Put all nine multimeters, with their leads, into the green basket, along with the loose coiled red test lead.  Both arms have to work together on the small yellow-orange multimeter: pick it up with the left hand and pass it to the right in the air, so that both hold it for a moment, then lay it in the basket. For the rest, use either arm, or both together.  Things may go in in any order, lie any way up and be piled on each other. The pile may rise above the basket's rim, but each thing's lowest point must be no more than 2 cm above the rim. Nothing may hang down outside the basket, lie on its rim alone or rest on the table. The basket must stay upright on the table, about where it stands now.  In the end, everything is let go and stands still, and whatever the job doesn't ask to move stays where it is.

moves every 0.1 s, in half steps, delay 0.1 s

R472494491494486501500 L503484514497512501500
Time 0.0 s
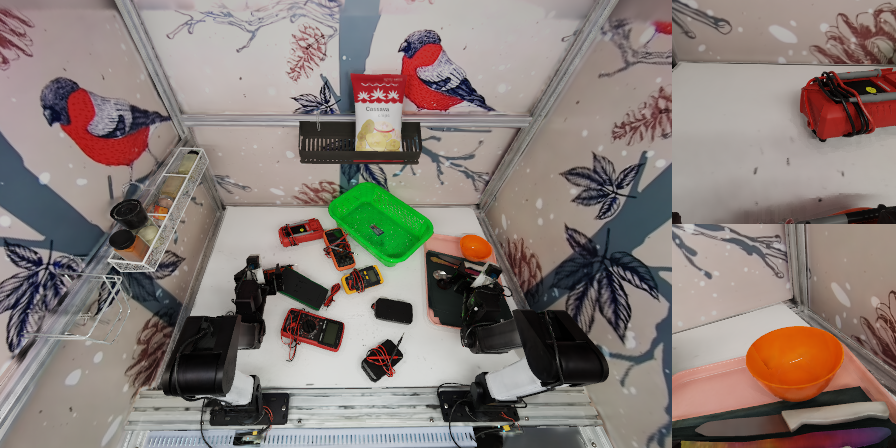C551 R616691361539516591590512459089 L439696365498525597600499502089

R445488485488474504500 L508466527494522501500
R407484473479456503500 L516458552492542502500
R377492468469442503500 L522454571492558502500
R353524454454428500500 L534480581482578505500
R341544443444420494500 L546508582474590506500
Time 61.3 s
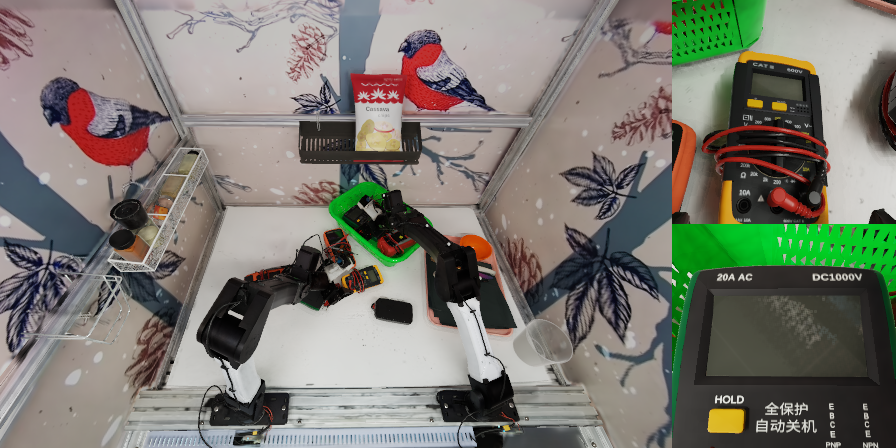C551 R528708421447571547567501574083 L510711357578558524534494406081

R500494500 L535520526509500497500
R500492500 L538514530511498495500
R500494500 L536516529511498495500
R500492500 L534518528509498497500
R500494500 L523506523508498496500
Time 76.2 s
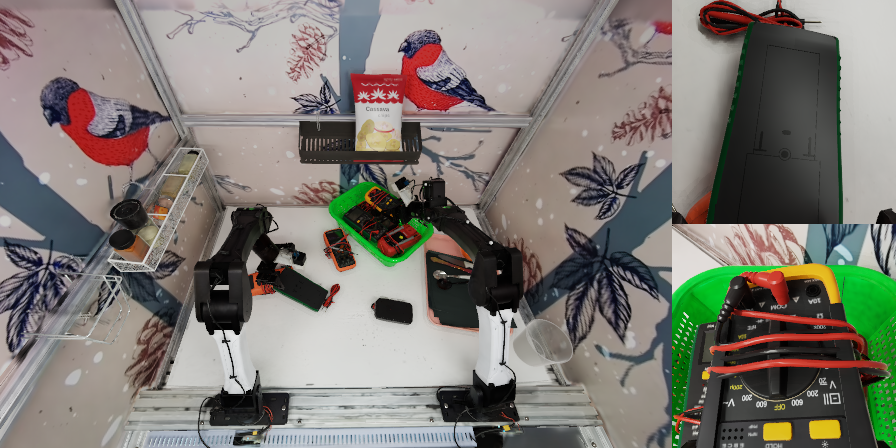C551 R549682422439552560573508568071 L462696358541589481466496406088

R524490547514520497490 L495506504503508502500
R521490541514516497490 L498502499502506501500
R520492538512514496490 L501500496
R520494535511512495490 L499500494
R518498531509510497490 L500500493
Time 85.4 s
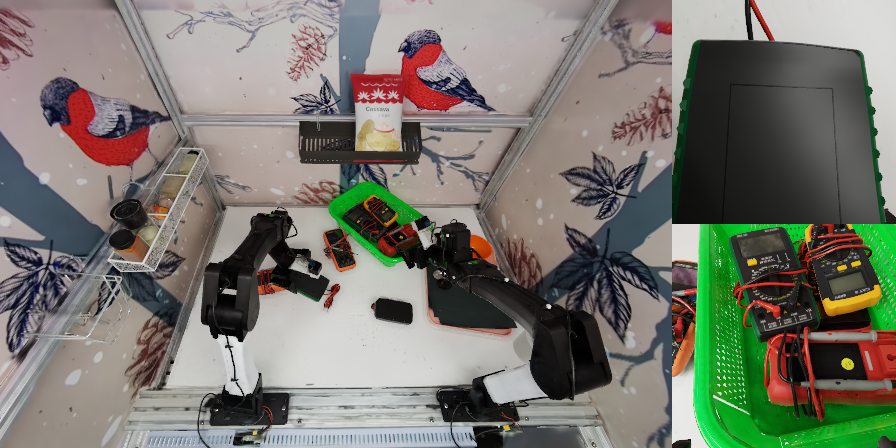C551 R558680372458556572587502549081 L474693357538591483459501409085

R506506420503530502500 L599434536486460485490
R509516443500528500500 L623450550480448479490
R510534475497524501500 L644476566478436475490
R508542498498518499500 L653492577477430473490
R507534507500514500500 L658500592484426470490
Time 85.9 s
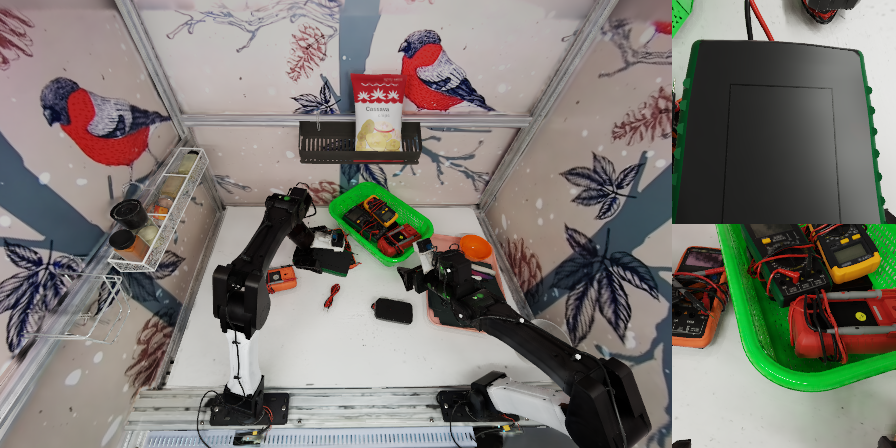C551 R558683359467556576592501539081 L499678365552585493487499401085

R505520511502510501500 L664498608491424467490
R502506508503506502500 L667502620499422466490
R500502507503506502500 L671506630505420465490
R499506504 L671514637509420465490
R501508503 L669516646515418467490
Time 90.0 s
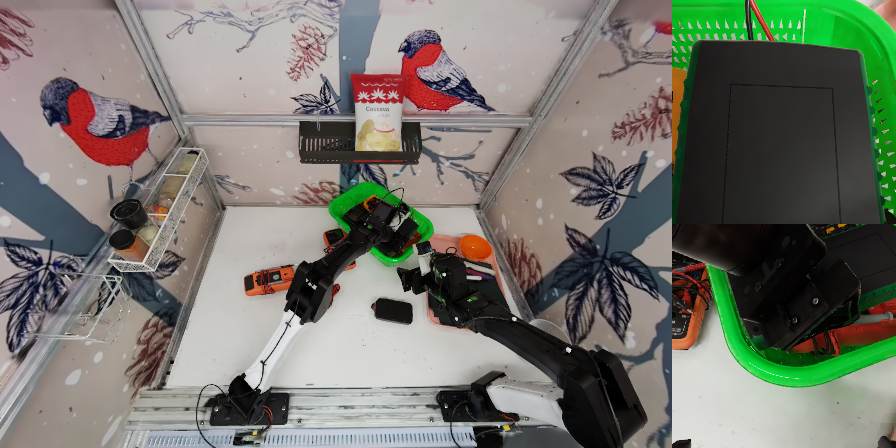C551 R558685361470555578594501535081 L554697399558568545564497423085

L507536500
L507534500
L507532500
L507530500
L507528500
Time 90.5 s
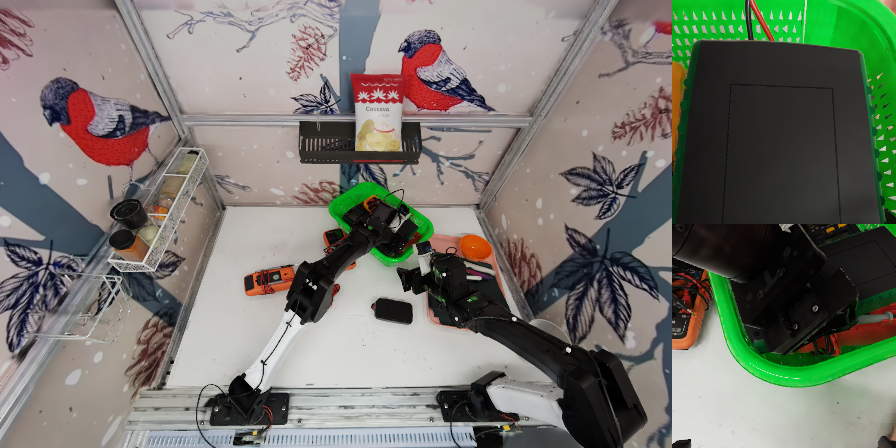C551 R558685361470555578594501535081 L554698399557568545564497423085

L506524499
L504516498
L501506498
hold
hold
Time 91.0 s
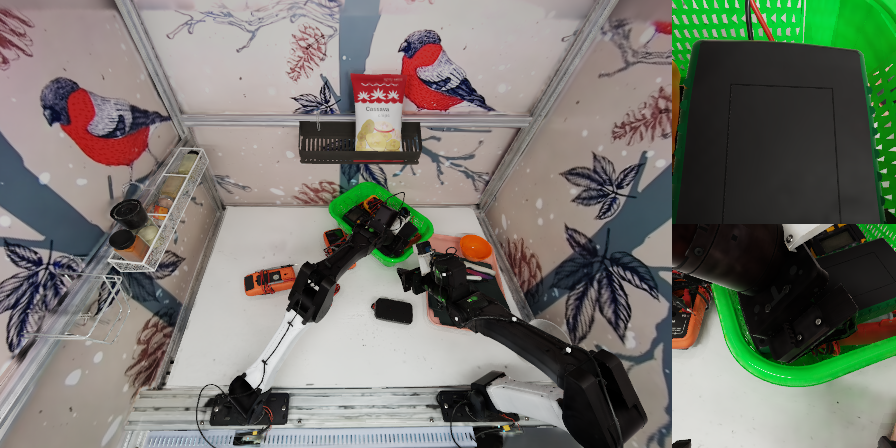C551 R558685361470555578594501535081 L555701399557569545563498423085

hold
hold
hold
R500500500500500500509 L498500499498500499514
R500500500500500500509 L498500499498500499505
R500500500500500500506 L499500497498500499505
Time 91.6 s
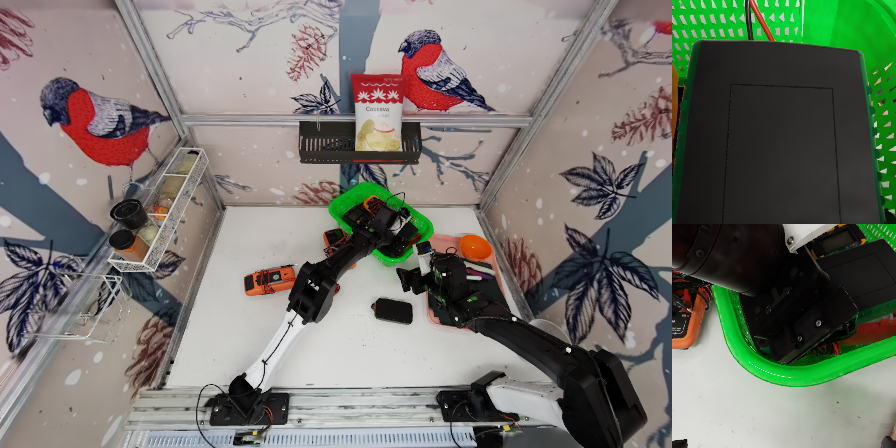C551 R558685361470555578594501535088 L555701400557569545563499422088

hold
hold
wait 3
L490490491
L481476485
L469456474
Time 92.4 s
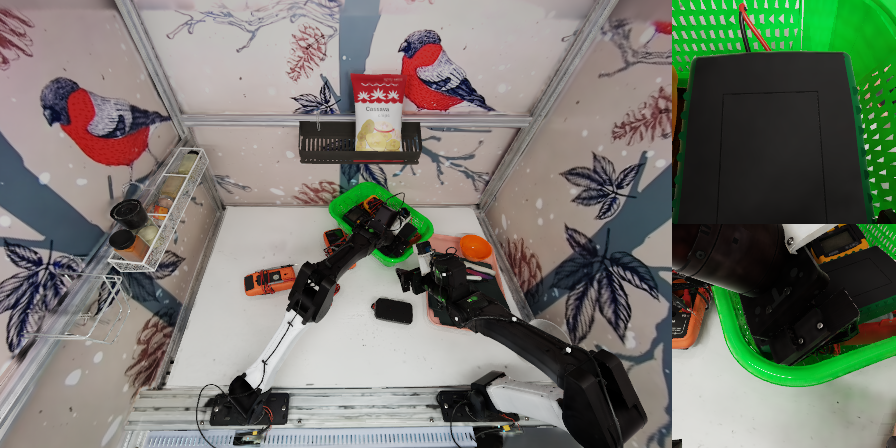C551 R558685361470555578594501535088 L554701399557568545563498423088

L462440467
L447412457
L437388447
L426388438505498496500
L421398435505496496500
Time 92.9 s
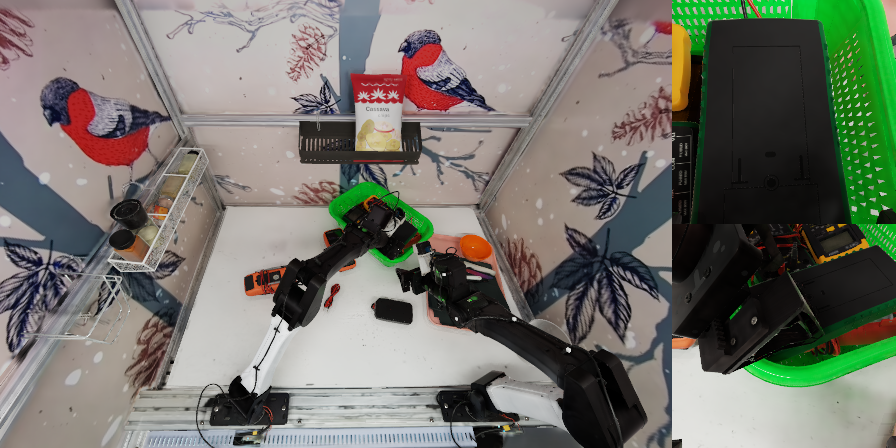C551 R558685361470555578594501535088 L544688386557570543563497422088

L405432423506488499500
L392458413503480499500
L380478402502472501500
L377476403506466499500
L377476403508464498500
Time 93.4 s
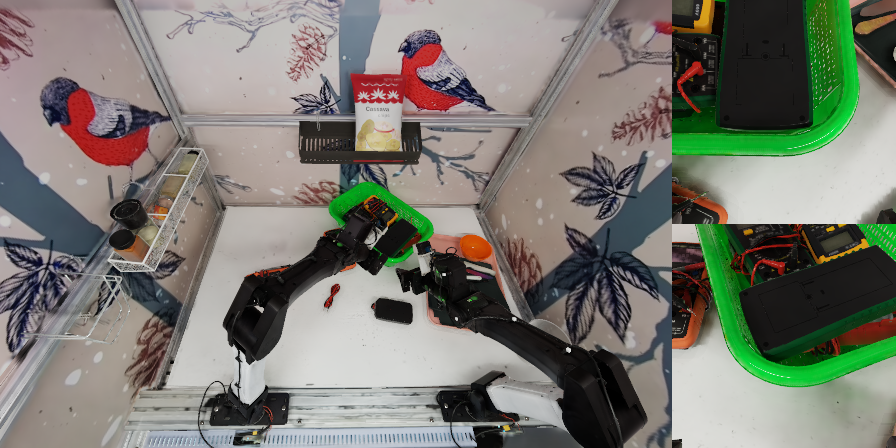C551 R558685361470555578594501535088 L523683366552572546569497428088

L376478404508462498500
R468498508 L379488401507462497500
R435498514 L380496399506460499500
R387488528 L385506406503462499500
R364472541505508503500 L391512414501462503500
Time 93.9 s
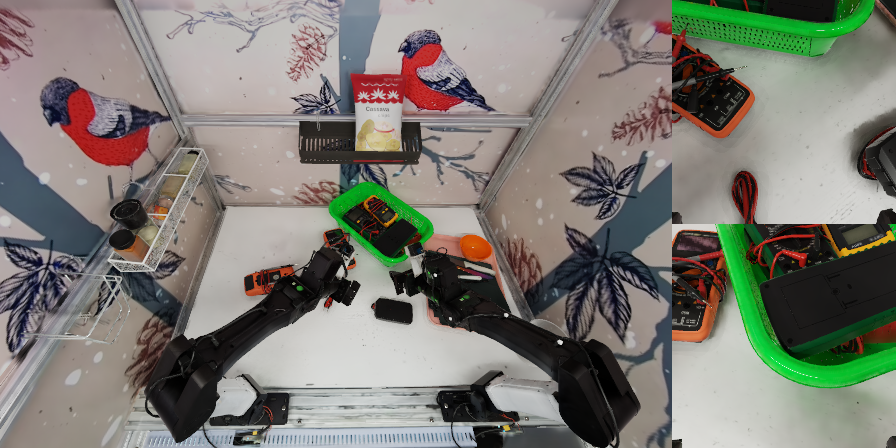C551 R548688360467558574592500540088 L500679343545568559581497442088

R356468552508512506500 L408524436497468505500
R361476556508516506500 L423536450494472508500
R391502561507516504500 L446550476493478510500
R413520564505516503500 L464558493493484510500
R440546571505514503500 L476544503494488508500
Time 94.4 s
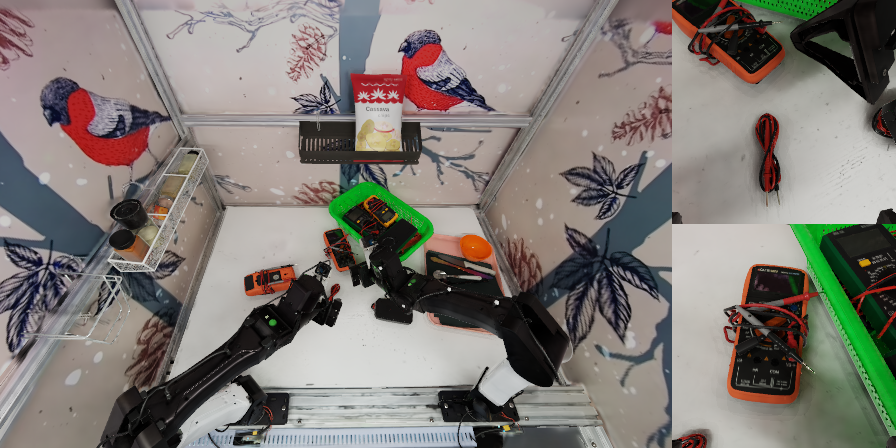C551 R518689369467558574591499541088 L489683333537568563587497452088

R449560579507512504500 L486524507498490506500
R463552569509508508500 L489508509502492504500
R473538561510508509500 L490506508502492504500
R487502544512506511500 L487508508502492504500
R490476537513506513500 L487510505499492504500
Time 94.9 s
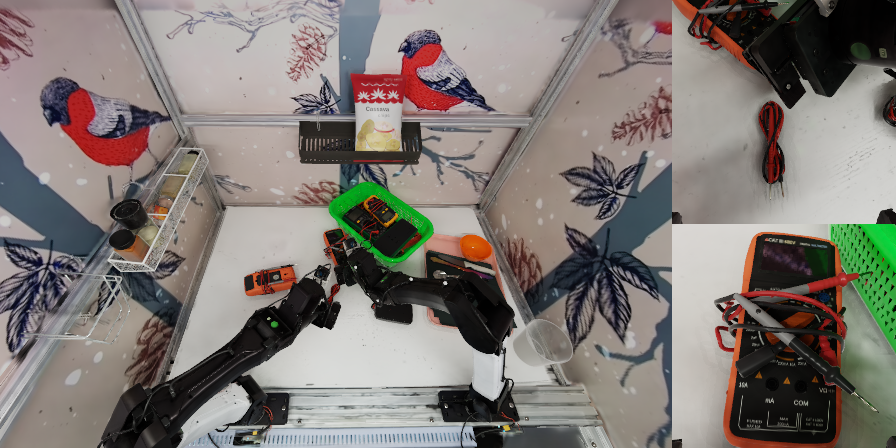C551 R511706377470560574592498539088 L489685333536568564588497453088

R496466531512506511500 L488510504499492504500
R498470528510506509500 L493506503
R500474524507506507500 L494504501
R503478521507506507500 L496504499
R504482519506506506500
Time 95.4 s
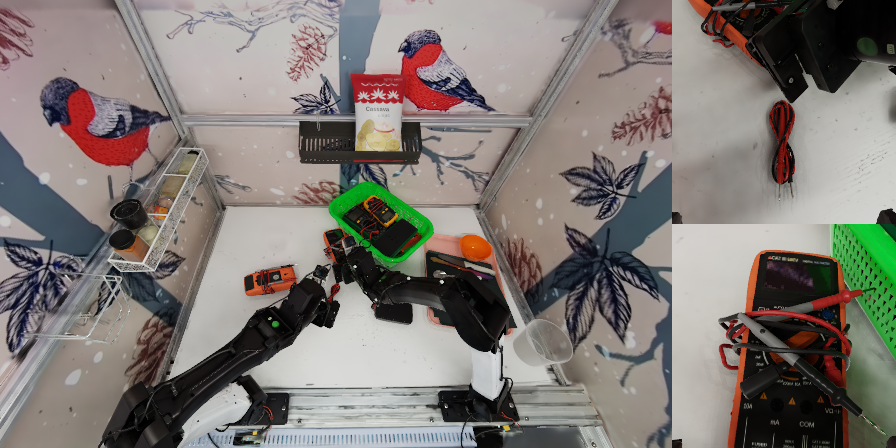C551 R510702380469556576592500538088 L487686334533569565590499456088

R504492512505504503500
R503496507
hold
R500504500
R501504498
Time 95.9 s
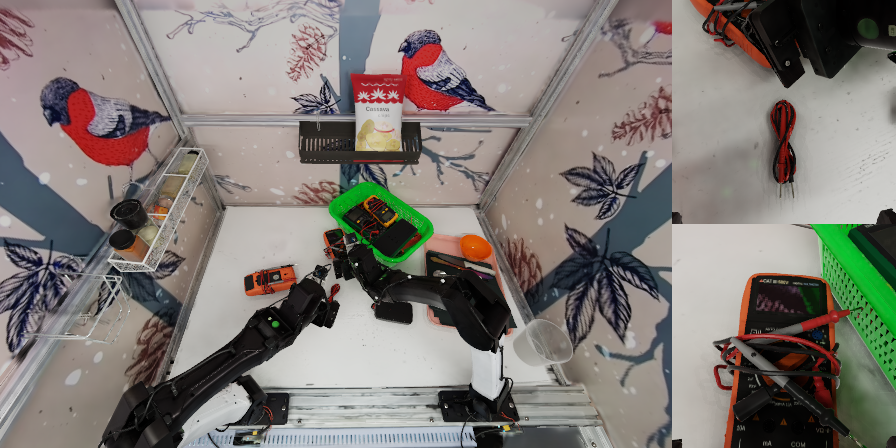C551 R510701381469554578593500537088 L487686334533569565590499456088

R501504498
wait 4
R492520516498502499500
R481538535
R480548540
R486546534
R492534526
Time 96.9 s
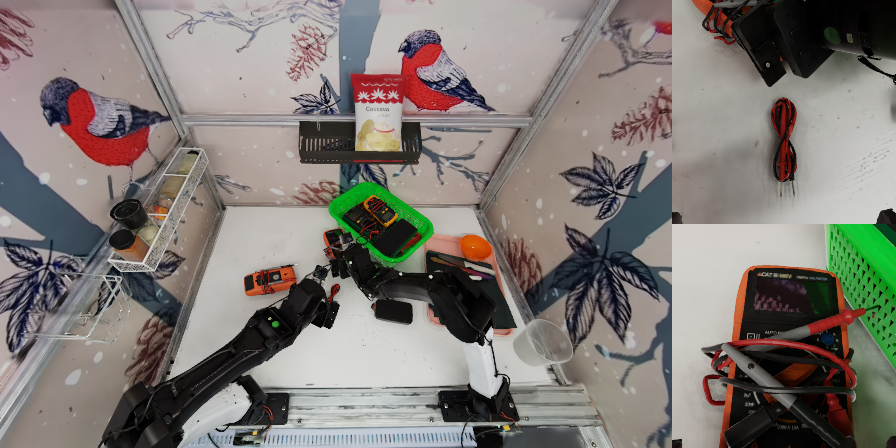C551 R508709386472557577594499535088 L487686334532569565590499456088

R488522525
R486518524
R487522523
R488526521
R487528520
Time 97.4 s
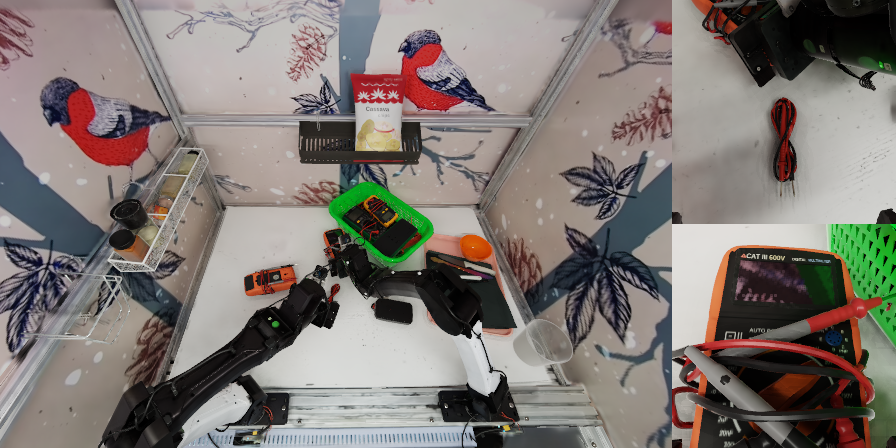C551 R507715390472556578594499534089 L487686334532569565590499456088

R488516514
R490504508
R491494503
R492492502
R492494502
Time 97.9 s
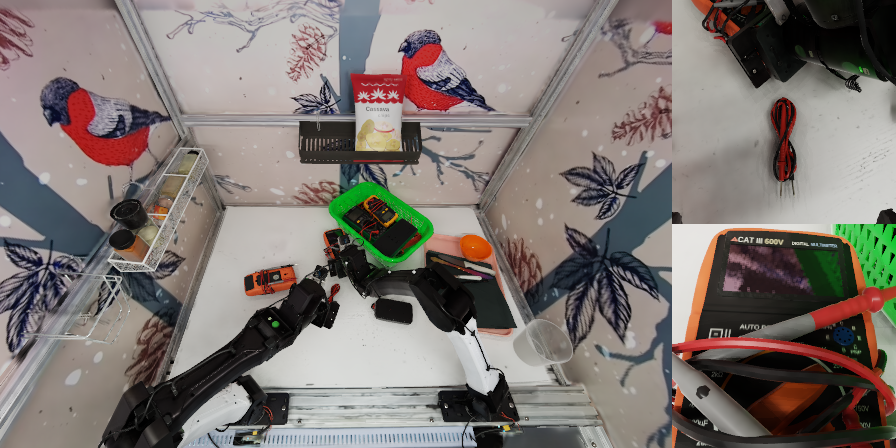C551 R506718392472556578594500534089 L487687334532569564590499456088

R494496501
R497498501
hold
hold
hold
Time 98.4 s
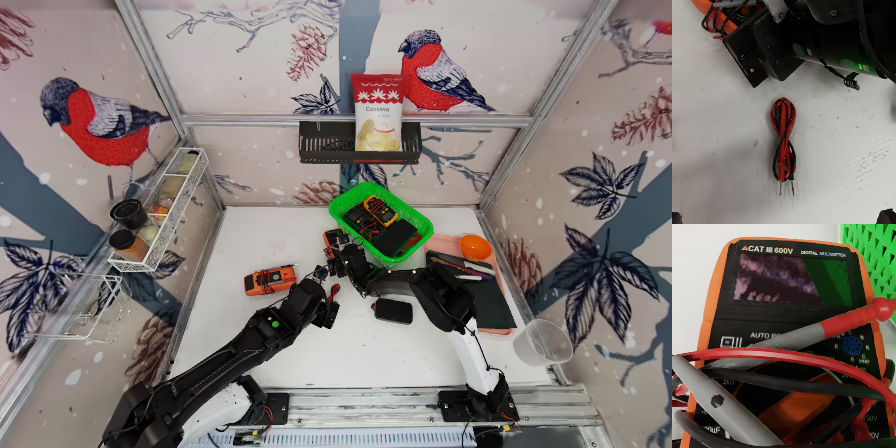C551 R505717392470555578593500536089 L487687334533569564590499456088

R500500500500502500460 L502498501500500500467
R500500500500502500460 L500500500500500500467
R500500500500502500460 L500498500500500500482
R498500499500502500460
R500500500500502500460
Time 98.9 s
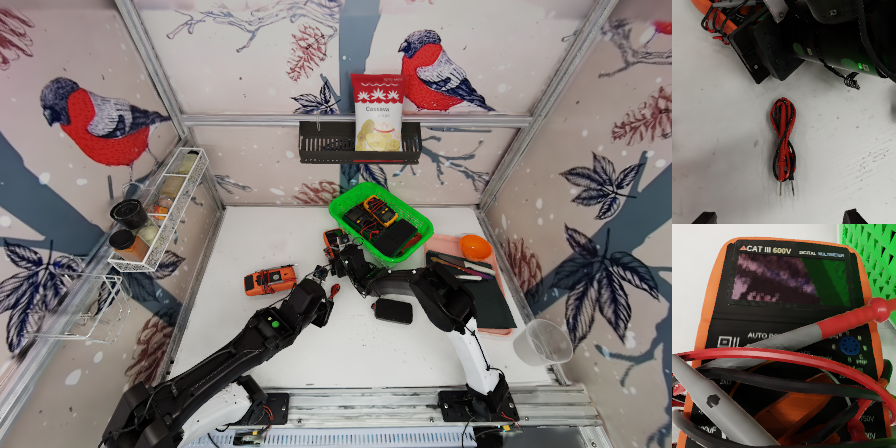C551 R506717392470555578594500535077 L487687333532569564590499456056

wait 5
R495490487
R489482471
R485474458
R479466445
R476450443
R474434446498492503490
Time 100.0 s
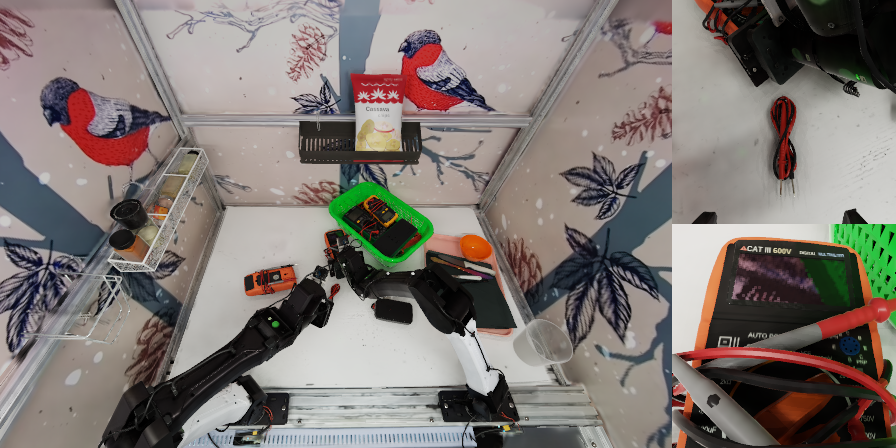C551 R505717388475556579595498531077 L487687333532570564590499456056

R479420464499492504490
R486408478503494507490
R490412491508496510490
R487414498510498514490
R483418500512498515490
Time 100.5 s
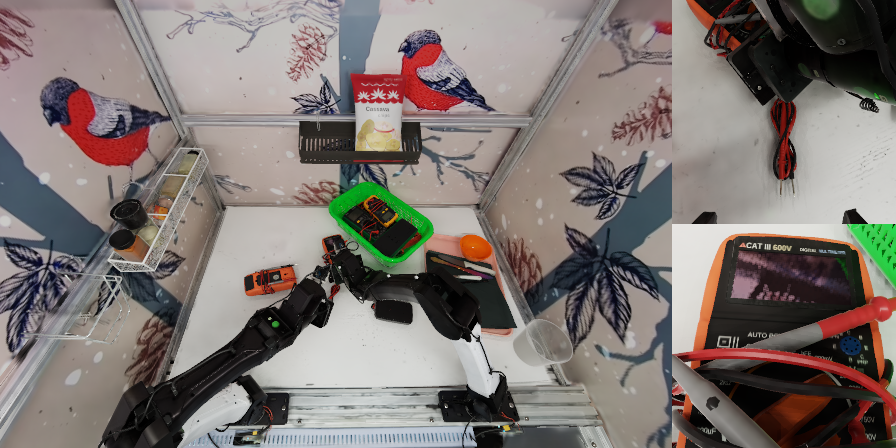C551 R505716383476562575594495534077 L487687333532570564590499456056

R482418502513498516490
R482418502513498516490
R482418502513498516490
R481390504513496516490
R482370505512494515490
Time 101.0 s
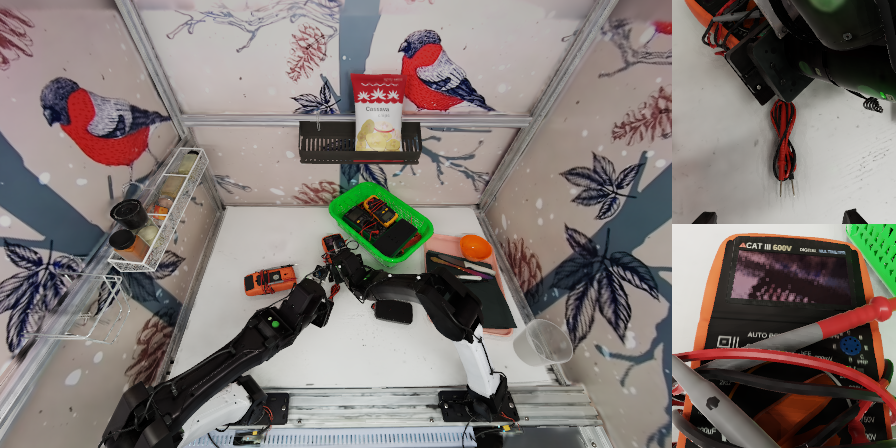C551 R503708383474559576594497534077 L487686333532569564590499456056

R481356499509482511490
R475352495507472507490
R481370499505464503490 L514524505500484500500
R491390506503462502490 L527546506497468501500
R519412530504464501490 L539578517496452502500
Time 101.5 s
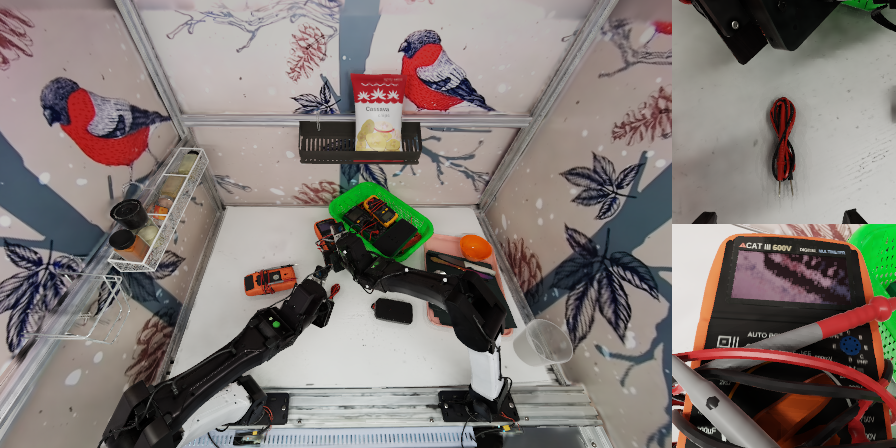C551 R499686381460555573588501547077 L490689333530570564591499458056

R548428554504468501490 L536594529497438501500
R578434584509476501490 L520576542505446496500
R595428603513478506490 L509552547511458491500
R602430613518482510490 L502518540515472488500
R601436619521482512490 L498506528513482492500
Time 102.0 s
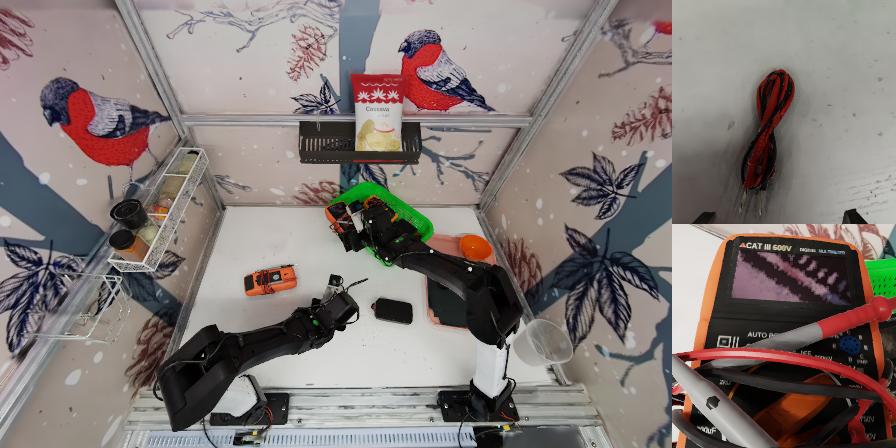C551 R517677398454555570584502554077 L496704336514574566598500480056

R598460619521484512490 L492504516508488498500
R591488622521484512490 L487508508504492501500
R578522613518484510490 L484512506502492504500
R569536605516484508490 L485514504502494504500
R546530582516482508490 L484514502501494506500
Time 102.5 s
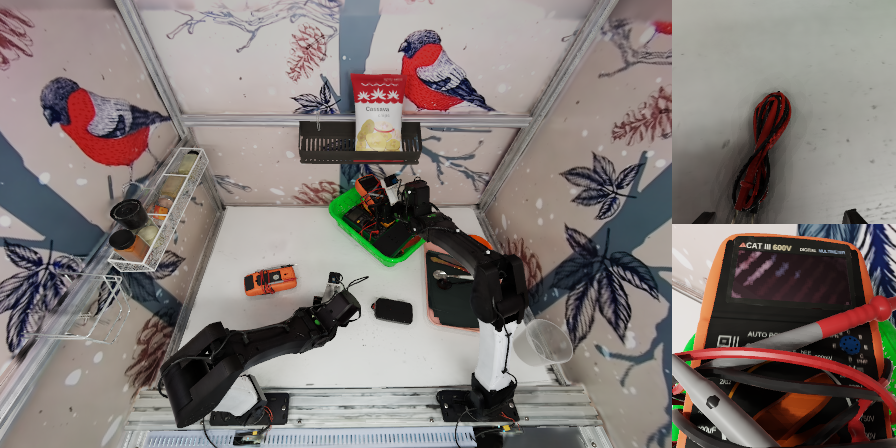C551 R543676422452547574585503553077 L496704338513571570599498484056

R528510565519480508490 L487514498
R505488542522480507490 L491510499
R485476526520482506490 L496506499
R479476517518484505490 L498504499
R481482514515486506490
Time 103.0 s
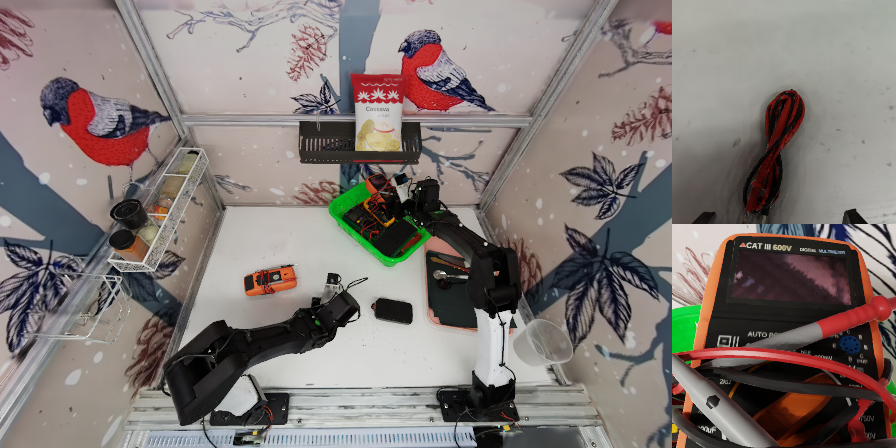C551 R548678427449545573583504555077 L495705338511571570599500485056

R483486515514488505490
R485490514514488505490
R488490514512490503490
R493494510509494501490
R498496506
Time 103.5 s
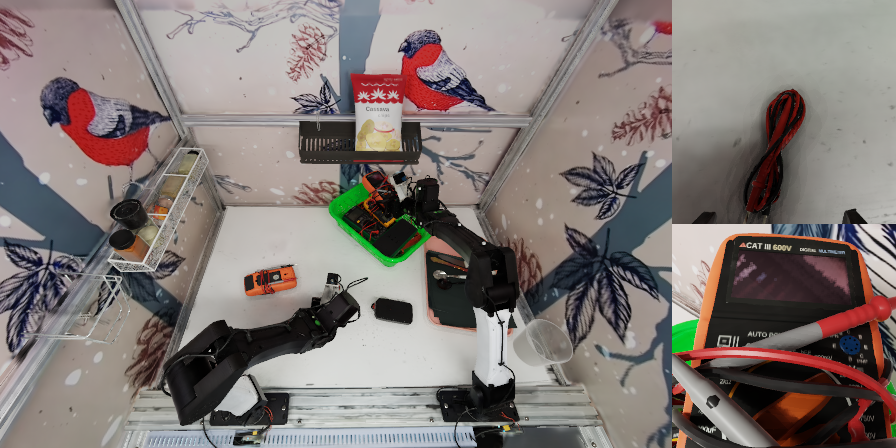C551 R545676428444540573580502560077 L495705338511571570599500485056

R502496504
R503498502
hold
hold
R503504499
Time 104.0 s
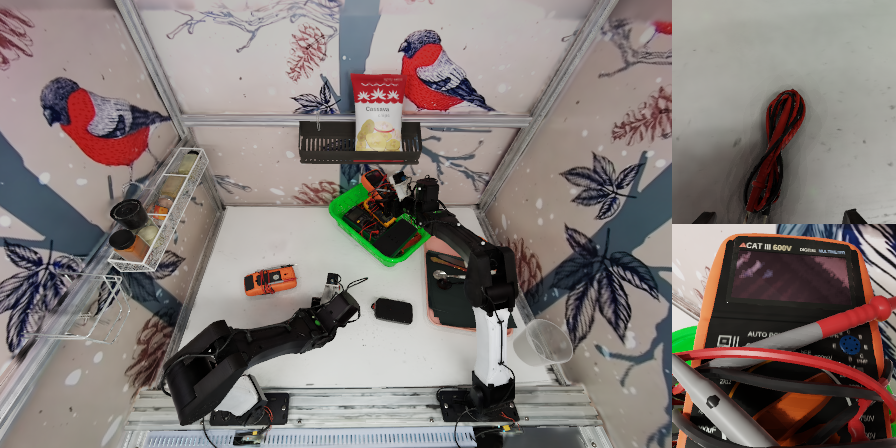C551 R545675429443538573579501561077 L495705338511571570599500485056

R503504499
R503504499
R503504499
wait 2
R504530501490502493490 L497502508500512500500
R508556503482502488490 L493504514500522500500
R511574505480502487490 L493506522498534499500
R513588502478502485490 L503496524501542496500
R516582498484500492490 L516484523504544493500
R516566501492500497490 L523478520506544492500
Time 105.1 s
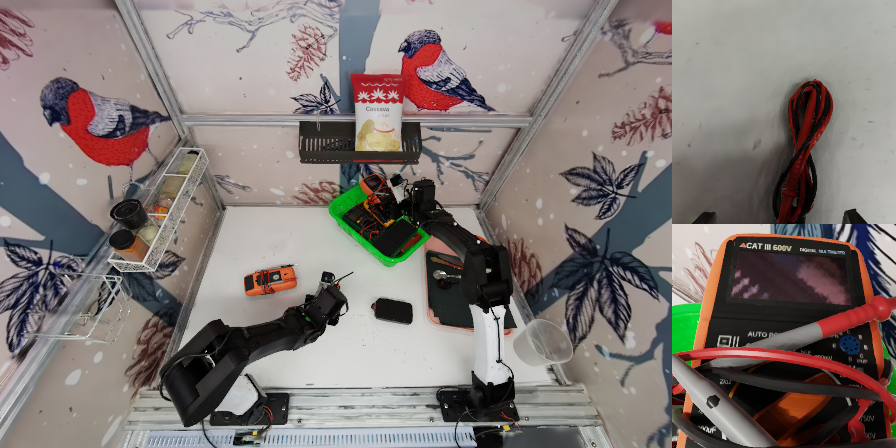C551 R545686430446547570580501561077 L489710341518574565596501472056

R518550502499500502490 L531494521507534493500
R515544503503500502490 L534510525507526493500
R509536501 L534524528507518493500
R502530497 L530532530506512494500
R497522493 L528526533507510493500
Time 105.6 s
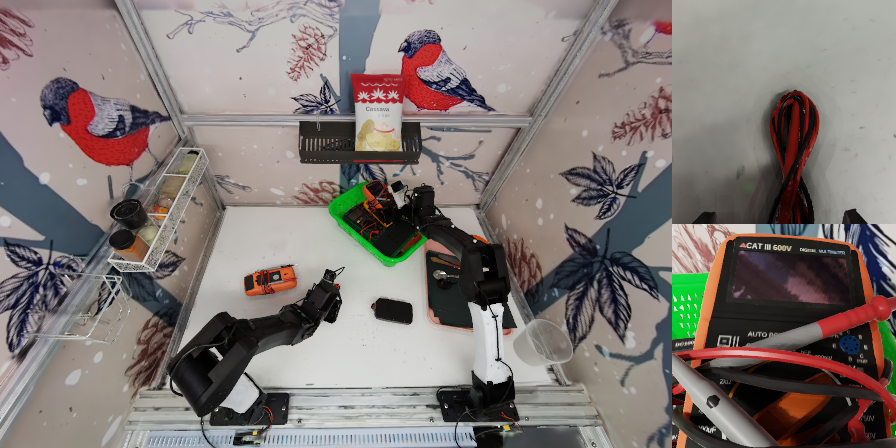C551 R548691431447546572581501559077 L492715345524575562593501463056

R498516492 L531520536508508491500
R498516492 L529516536508508491500
R498518492 L530514537508508491500
R498516492 L524506528506508494500
R501510496 L517506514501506498500
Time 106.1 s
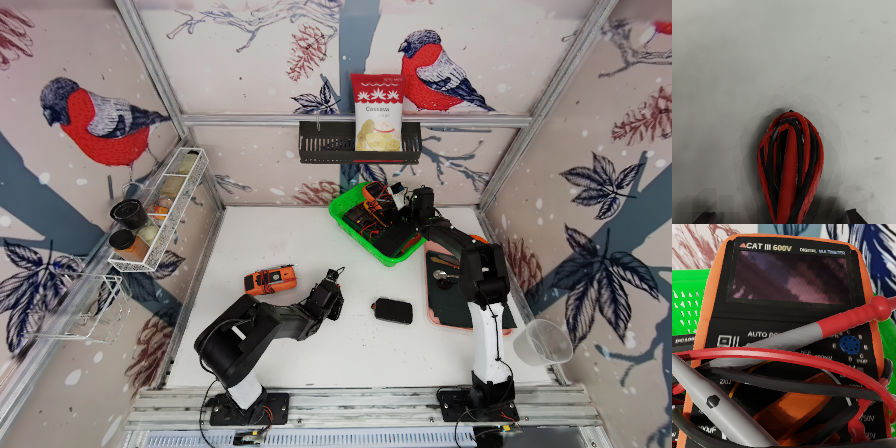C551 R548692431446545571580501560077 L495720351527571565593499463056

R501504498 L509506501499506502500
L506506499497506501500
L507508497497506501500
L507508497497506501500
L505506496496506502500
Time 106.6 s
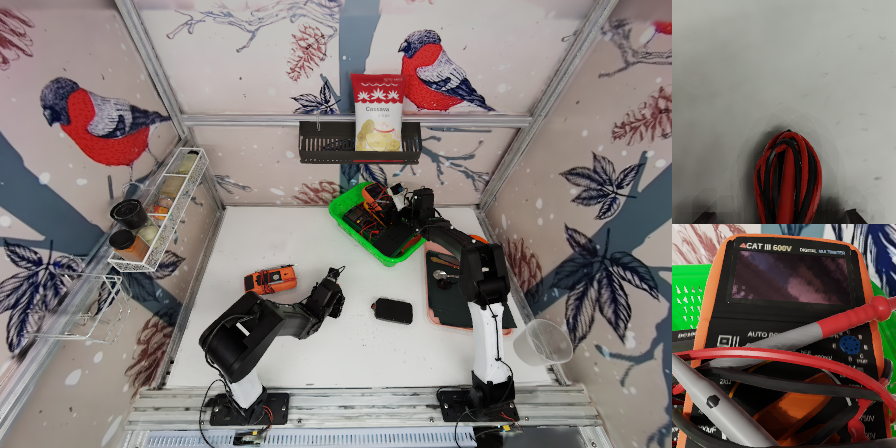C551 R548692430446545570580501561077 L496720352528570566593499462056

L503506495496504502500
L501506496
L499506494
L499506494
L499506494
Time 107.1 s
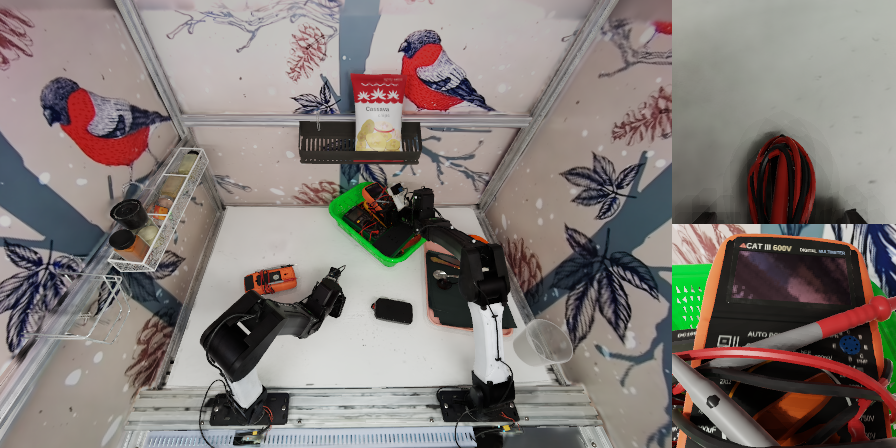C551 R548692430446545570580501561077 L496720352529570565592499461056

L499506494
R500502500500500500514 L498506496497500501460
R500502500500500500513 L498506496497500501460
R500502500500500500512 L496506495497500501462
R502516494493502500500 L499506494497500501480
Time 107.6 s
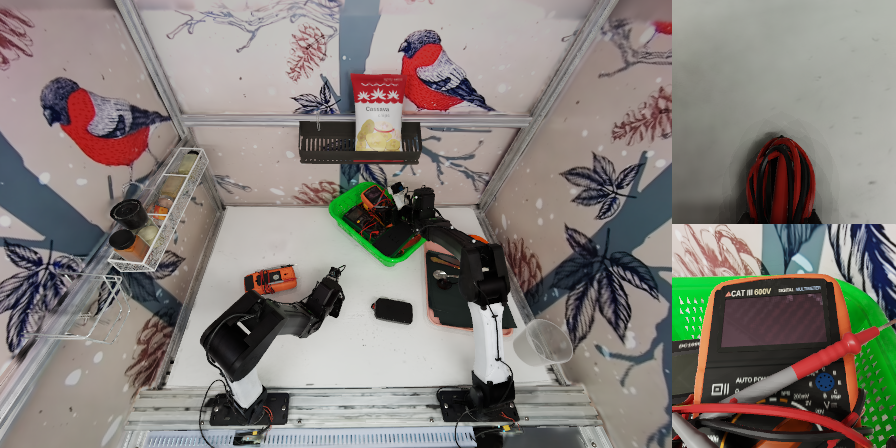C551 R547689432444541572579499561089 L496720352529570565592499461018

R504524491488502497500 L499506494497500501482
R505526489487502498500 L499506494497500501482
R505526489487502498500 L497506493497500501482
R506522492489502498500 L496506495
R504518493491502499500 L498506496
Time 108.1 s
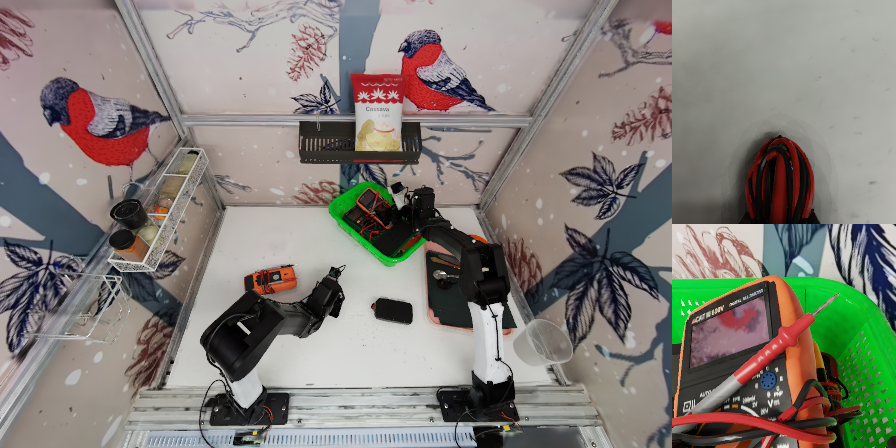C551 R547691431444543571579501561089 L496720352529570565592499461018

R511500488494502498500 L499506494
R518482481 L499506494
R526460469 L498484496
R532438464 L496462495
R540408452 L498432496
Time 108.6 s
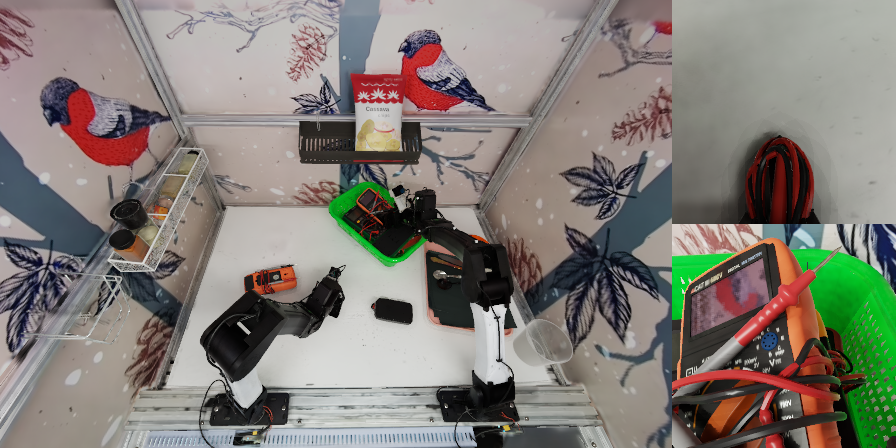C551 R551692427446548569580504560089 L496720351528572564592499460018

R544390443509498501500 L498410499
R540398433507494500500 L505412513508498496490
R533414430504490501500 L513418528517496492490
R519452414499482497500 L515434534521496490490
R509484397493474496500 L516438537522496488490
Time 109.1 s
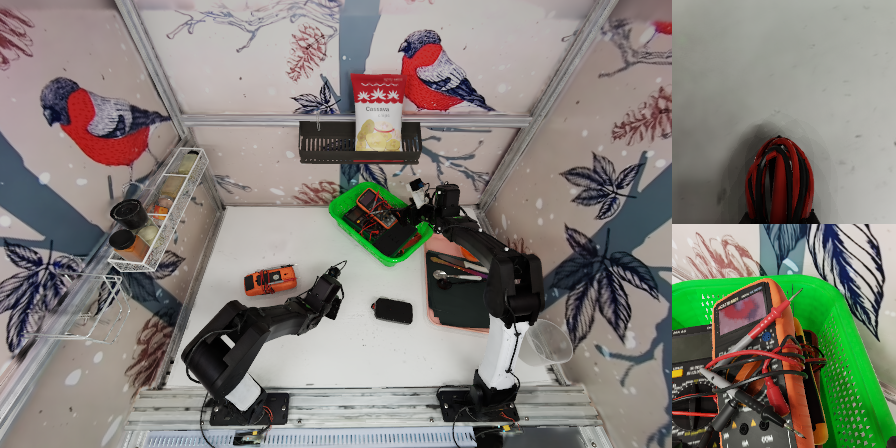C551 R560674415446546571580502560089 L493717346525579555591500459018

R503510367488464489500 L518434541523496487490
R499516347487456487500 L521432543526496486490
R498520332488450485500 L521434541526496486490
R495524325488444485500 L517446536522496488490
R492534323490442483500 L514432533516498491490
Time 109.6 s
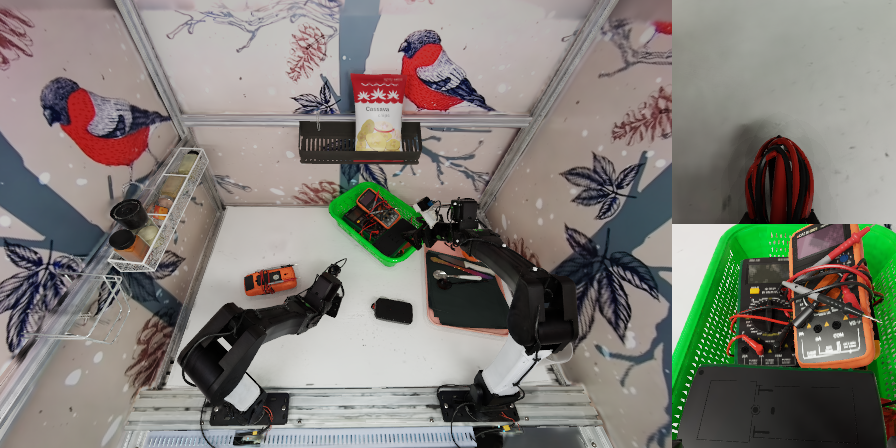C551 R562678387437557553566502576089 L495711349528575561591499459018

R488544321490442483500 L514420529509500497490
R486552317488442482500 L524402540506506499490
R488554318490442483500 L526402547502510504490
R487556327490442483500 L538422569496518509490
R484560330491444484500 L551442585490524515490
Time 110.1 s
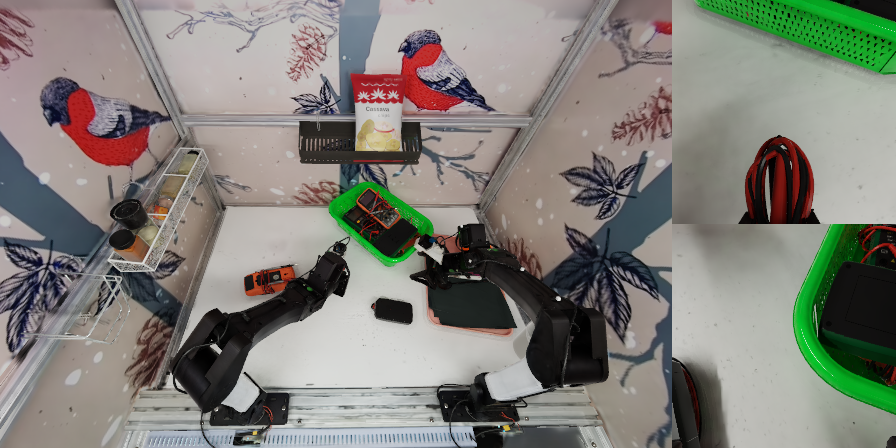C551 R562690352433570525536501593089 L504684364534564569590498457018

R481560357492450487500 L566472602487532520490
R478558379495458489500 L574494605485536522490
R474552420497470493500 L576518605485538522490
R476548450499480494500 L578532606487540520490
R481530478501488498500 L571554591485536519490
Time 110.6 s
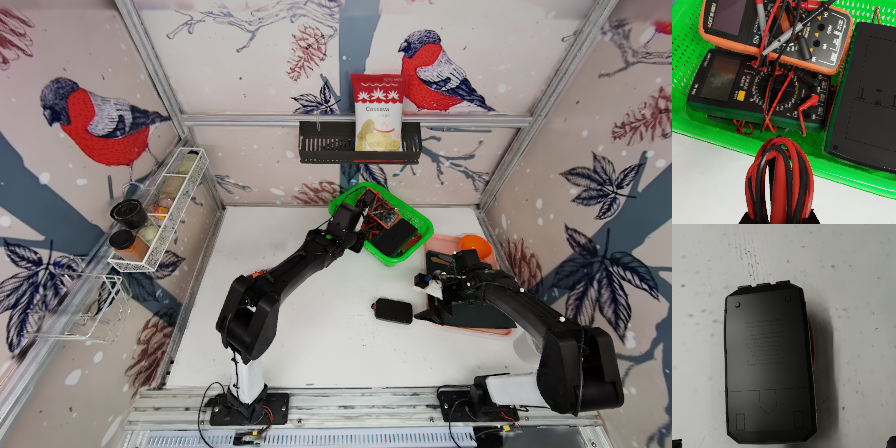C551 R559700333434575509518504598089 L519673390540565565583505444018

R487512494504492501500 L561572577486534517490
R491504499 L542580548484528516490
R493504496 L530580530484524513490
R493504493 L514568507485516512490
R494504491 L507556497487512508490
